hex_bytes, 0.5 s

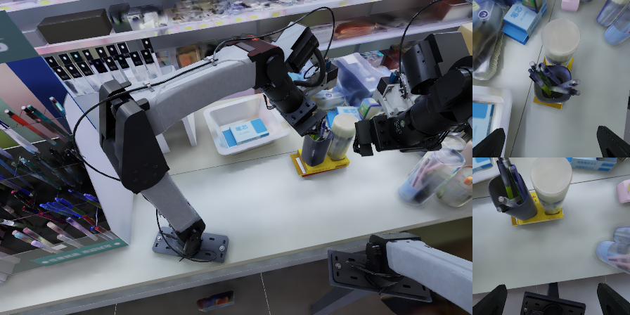R 271 391 331, -2 91 42, 100 0 4, 92. L 136 400 439, 50 83 24, 42 1 -91, 91. Camera 630, -7 77 63, 100 9 0

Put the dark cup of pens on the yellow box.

8008008008008008000107FC7FC7FA800800800000
